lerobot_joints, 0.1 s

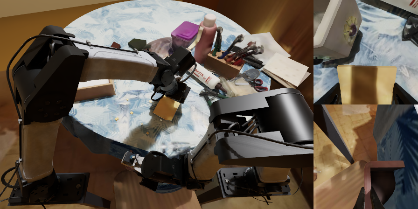R joints 86 115 28 42 11 11, 59 59 -48, 24 67 -70, 94 -33 0, 10. L joints -54 121 89 -29 -9 -20, 323 -87 58, 40 -28 -87, -53 -85 3, 80. Camera -84 8 558, 57 -4 -82, -4 -100 2
{"right_j1.pos": 85.6, "right_j2.pos": 115.1, "right_j3.pos": 27.9, "right_j4.pos": 41.6, "right_j5.pos": 10.8, "right_j6.pos": 10.6, "right_grip.pos": 10, "left_j1.pos": -53.6, "left_j2.pos": 121.2, "left_j3.pos": 88.6, "left_j4.pos": -29.1, "left_j5.pos": -9.2, "left_j6.pos": -20.0, "left_grip.pos": 84}

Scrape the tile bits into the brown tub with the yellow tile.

{"right_j1.pos": 85.6, "right_j2.pos": 115.1, "right_j3.pos": 27.9, "right_j4.pos": 41.6, "right_j5.pos": 10.8, "right_j6.pos": 10.6, "right_grip.pos": 0, "left_j1.pos": -54.9, "left_j2.pos": 117.3, "left_j3.pos": 87.1, "left_j4.pos": -23.4, "left_j5.pos": -11.3, "left_j6.pos": -18.9, "left_grip.pos": 41}
